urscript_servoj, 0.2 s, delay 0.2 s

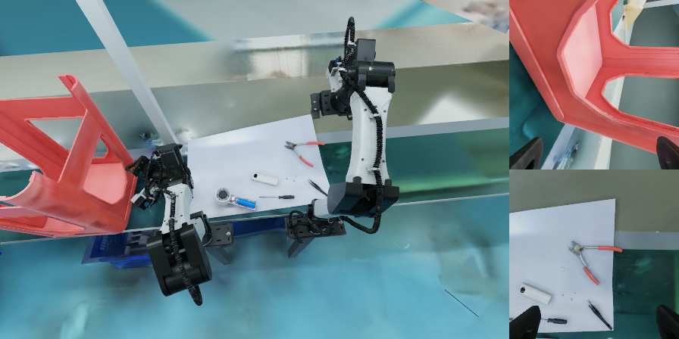R joints -12 76 98 -85 -7 -11, 270 -237 979, 47 2 -88, 2 -100 -1, 94. L joints 13 51 19 -4 -57 -117, 191 390 819, 24 92 -32, 16 29 94, 93. Camera -192 24 1510, 47 -3 -88, -10 -100 -2
servoj([-0.2074, 1.3267, 1.7078, -1.4758, -0.1162, -0.1924]) # right
rq_move(0) # right
servoj([0.2326, 0.8906, 0.3313, -0.0652, -0.9904, -2.0355]) # left
rq_move(1) # left

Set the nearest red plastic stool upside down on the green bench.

servoj([0.2225, 0.8780, 0.3595, -0.0551, -0.9893, -2.0572]) # left
rq_move(0) # left
